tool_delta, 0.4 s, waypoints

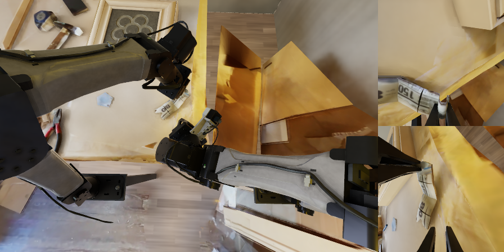R -22 516 151, -21 59 78, 64 68 -35, 15. L -28 509 273, 22 95 20, 52 -29 80, 9. Camera 564, -1 97 26, 100 1 0

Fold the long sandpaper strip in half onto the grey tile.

R501492504501501501499 L500502506502499498491
